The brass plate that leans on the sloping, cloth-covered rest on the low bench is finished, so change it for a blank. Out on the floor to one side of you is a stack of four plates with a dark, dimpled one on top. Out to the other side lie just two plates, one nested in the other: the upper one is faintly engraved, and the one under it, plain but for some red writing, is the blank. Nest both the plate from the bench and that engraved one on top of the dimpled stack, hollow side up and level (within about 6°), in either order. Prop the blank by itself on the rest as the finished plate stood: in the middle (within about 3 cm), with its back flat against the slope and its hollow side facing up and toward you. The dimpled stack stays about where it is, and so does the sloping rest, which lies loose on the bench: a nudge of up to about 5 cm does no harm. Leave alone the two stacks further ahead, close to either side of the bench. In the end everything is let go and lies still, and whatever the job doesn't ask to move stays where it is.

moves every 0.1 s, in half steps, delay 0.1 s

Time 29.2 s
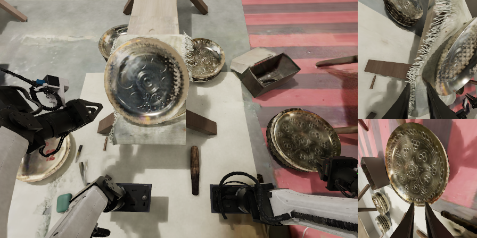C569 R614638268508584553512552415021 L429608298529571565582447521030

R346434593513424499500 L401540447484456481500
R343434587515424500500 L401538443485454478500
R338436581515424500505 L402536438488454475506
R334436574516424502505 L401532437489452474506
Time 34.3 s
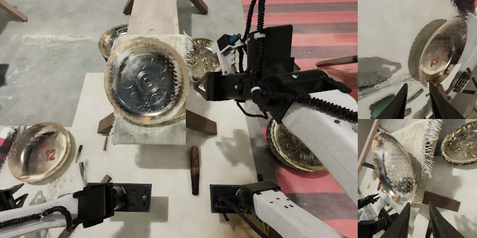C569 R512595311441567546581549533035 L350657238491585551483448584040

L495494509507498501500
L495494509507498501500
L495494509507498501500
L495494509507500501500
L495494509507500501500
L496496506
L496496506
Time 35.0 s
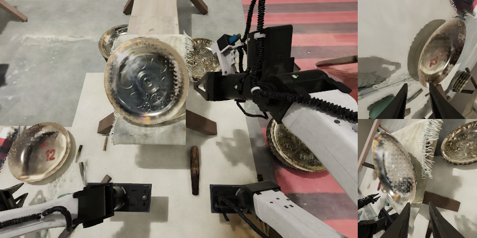C569 R512595311441567546581549533035 L349657239491585552482447583040

L495496504
L495496504
R484494519498504501500 L500512522510500504500
R466488540496506502500 L504526542518500508500
R460492546494506502500 L505536545518500508500
R465488551498510501500 L510542546515500505500
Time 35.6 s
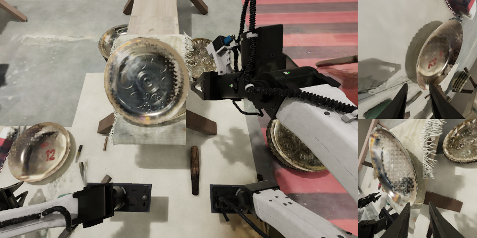C569 R508597313440568541580551532035 L349659242489582556484443581040

R478498541500512500500 L503538533510498503500
R481510534500512500500 L496532528506498504500
R483518528499510498500 L495530524505498502500
R484524524501510497500 L499532524
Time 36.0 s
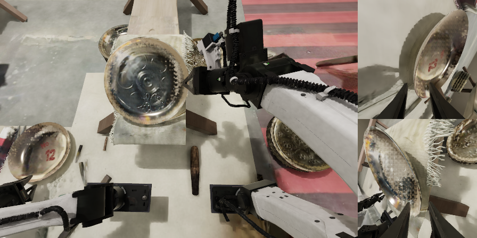C569 R504599317440569541580552530035 L349665247488581558485441579040

R492518518501510497500 L503524518
R499512513501510497500 L503512512
R505506511499510498500 L498506501501498502500
R506504509499508498500 L496506495497498503500
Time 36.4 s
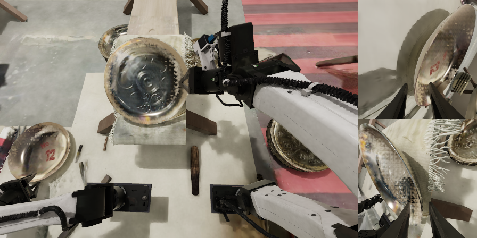C569 R502601318440568542580552530035 L349667248488581558485441579040

R507506506498508496500 L498506494
R506506504498508496500 L500506496
R506506504498508496500 L503506497
R506506504498506496500 L503506497
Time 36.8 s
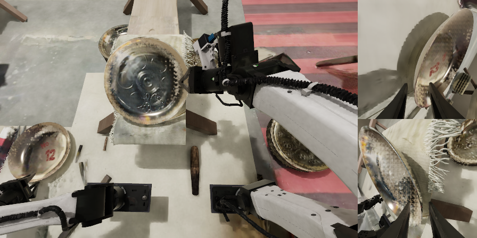C569 R502601318440568542580552530035 L348667248487581558485441579040

R506506504498506496500 L503506497
R506506504498506496500 L503506497
R506506504498508496500 L505506496
R506506504498508496500 L505506496
R503506503498506496500 L505506496
R503506501 L505506496
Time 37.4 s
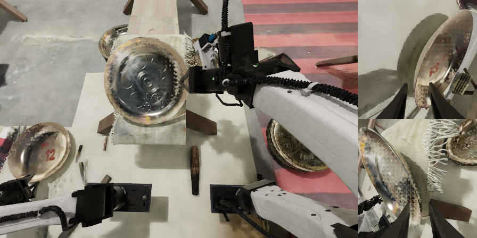C569 R502601319441568543581551529035 L348667248487581558485441579040

R503506501 L505506496
R503506501 L505506496
R503504501 L505506496
R503506501 L506506498
R503504501 L506506498
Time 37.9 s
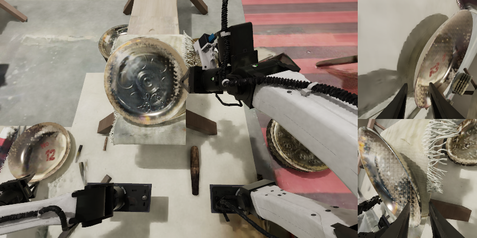C569 R502601319441569543581551529035 L348667248487581557485441579040

R503504501 L506506498
R503504501 L507506497
R503504501 L507506497
R503504501 L508506499
L508506499
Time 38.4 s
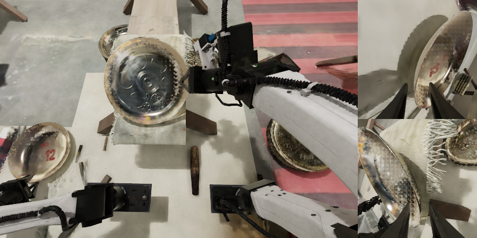C569 R503601319442569543581551528035 L347667248486581557485441580040

L507506497
L508506499
L508506499
L508506499
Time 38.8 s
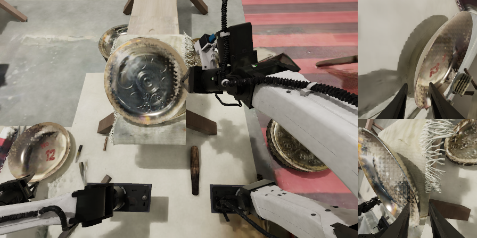C569 R503602319443569543582551527035 L347667248486581557485441580040

R499500498498500501465 L508506499497500497460
R499500498498500501465 L508506499497500497460
R499500498498500501487 L508504499499500498483
R504502498 L507502501
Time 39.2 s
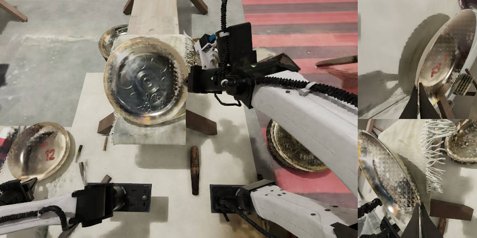C569 R502602319442569543581553524003 L348668248486582556486442580003

R504500498505494496500 L507502501
R504500498505494496500 L507502501
R490428502519494503499 L491454506502500506498
R479354506535494512499 L478408509505500511498
R478308498541492516499 L474366515509500516498
R477266490547490524499 L468326522516502519498
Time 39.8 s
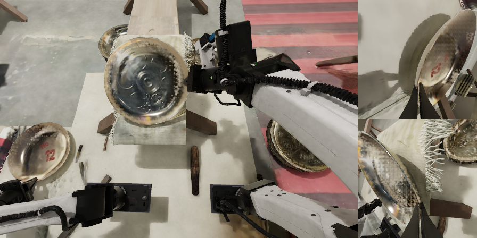C569 R503597318446572544584548525003 L348665246487584552485447583003

R521284487541498537499 L485298538527506519498
R565314489537508543499 L508288557535512518498
R604354479527518545499 L542292576544520517498
R619386473520524544499 L572300594551526514498
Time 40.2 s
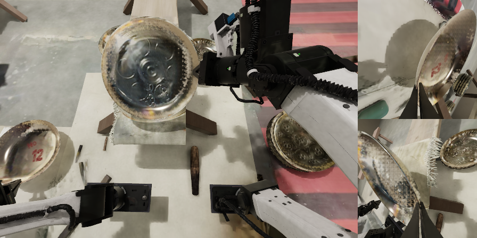C569 R515583317446564555583552520003 L348647247483584551488447584003

R606416459515522542499 L590308606555532514498
R589430449511520543499 L596312610558534515498
R579438451511520543499 L594310611560534519498
R574440455512522540499 L594308609561534523498
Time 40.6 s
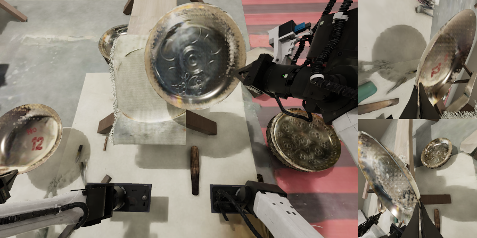C569 R540584311457564564579561493003 L362630256489579561499439579003

R574450464512526540499 L600310608562534525498
R574462470509528539499 L607314610564536524498
R573472473508530540499 L613320609563538522498
R575478478507530538499 L620324609563540522498
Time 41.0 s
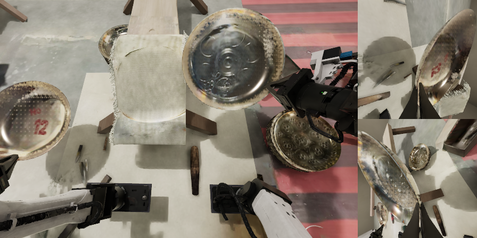C569 R563589304472566569565566463003 L377612268494570571520431570003

R578486479509532537499 L626330609562542520498
R582490478510534535499 L633332606561544518498
R585488474513536532499 L638338601559548517498
R589488475513536527499 L643342597558550515498
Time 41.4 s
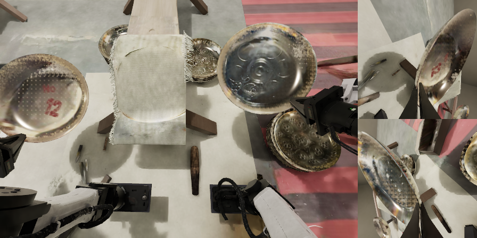C569 R580597297483571568546567442003 L391599279501564577538429559003

R592490471513538523499 L651350590555552514498
R597492467514538518499 L655354584553556513498
R603492461514538514499 L660354575550558512498
R609492460516540508499 L660352569548560511498
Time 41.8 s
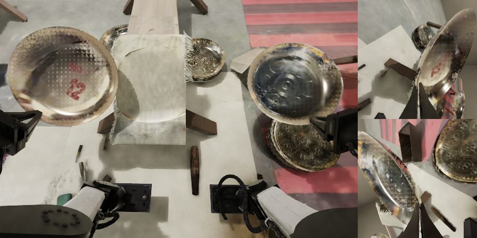C569 R596606286492576564521564426003 L411588291515560579561431540003

R614492456516538502499 L657352562546560507498
R621488453517538495499 L651352553544558508498
R623488448518538491499 L641352544542554509498
R624490443518538486499 L635358536542550509498
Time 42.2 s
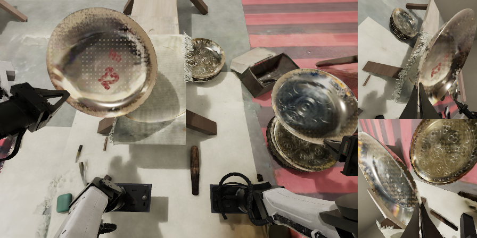C569 R611617272502582557498557418003 L432580300535557574573434516003

R606498448518534486499 L612374530540540508498
R590506455519530488499 L593386527539534506498
R561512486521518489499 L555418529538520502498
R539520512526508489499 L529444534539512499498
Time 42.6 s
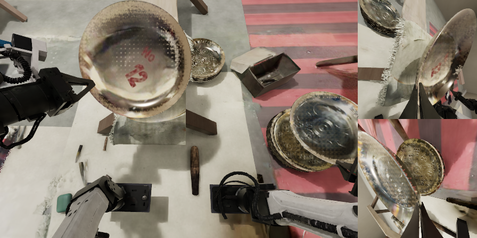C569 R622626258513585551484552416003 L447577302546559566577436503003

R523500530529502491499 L515440531540508497498
R517480536529500492499 L513438523537508496498
R521458537530500490499 L516420519539510495498
R528450536530500488499 L518414518541512494498
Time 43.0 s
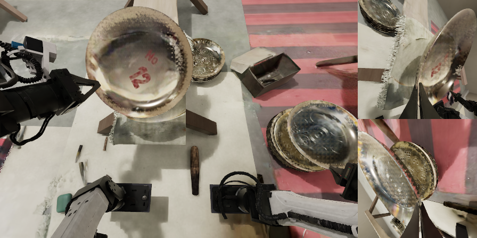C569 R622632258513586550482552416003 L446580304544560567578437505003

R523452536530500488499 L520416518541512494498
R519452537530500490499 L521416515539512495498
R519452537529500491499 L523416514538512493498
R517452536529500492499 L523418514538512493498
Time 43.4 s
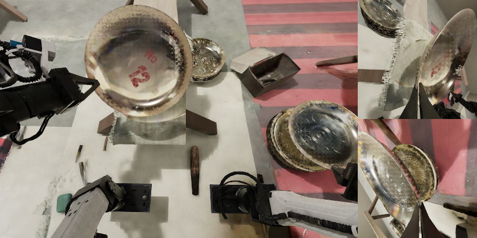C569 R623632258514585550483552416003 L446580304544559567578437504003

R515452537529500492499 L523418514538512493498
R515452537529500492499 L523418514539514495498
R515452537529500492499 L522418513539514495498
R515452537529500492499 L522418513539514495498
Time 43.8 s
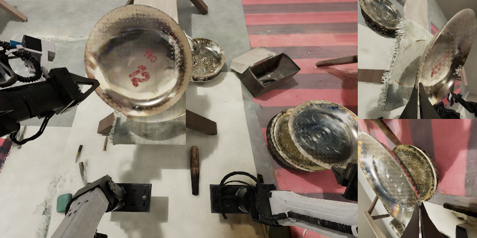C569 R623632258514585550483552416003 L446580304544559567578437505003

R515452537529500492499 L522418513539514495498
R515454537529498492499 L523418514539514495498
R514454535529498492499 L523418514539514495498
R514456533527496491499 L524420512536514494498
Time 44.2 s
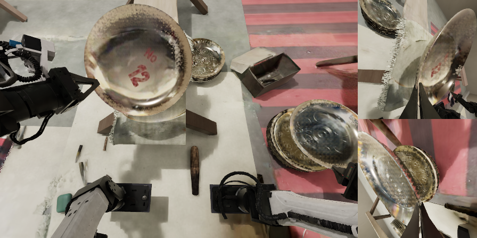C569 R623632258514585551481553417003 L445579305544559568578438504003

R513458532525496492499 L523422510536514494498
R512458530525496492499 L523422510536514492498
R512458530523496493499 L525422509536514492498
R512458530522496491499 L526422511536514494498
R512458530522496491499 L526422511536514494498
R512458530522496491499 L526422511536514492498
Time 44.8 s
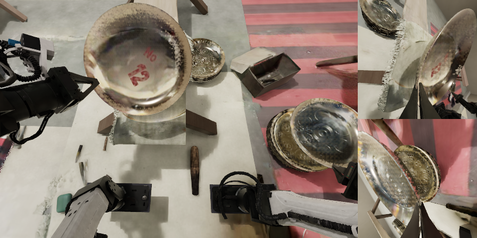C569 R623632258514584552481554418003 L445579305543559569578438504003

R512458530522496491499 L525424509534514493498
R512458530522494491499 L525424509534514493498
R512460530522494491499 L525424509534514493498
R512458530522494491499 L525424509534514493498
R512458530522494491499 L525424509534514493498
R512458530522494491499 L525424509534514493498
R512458530522494491499 L525428509531514492498
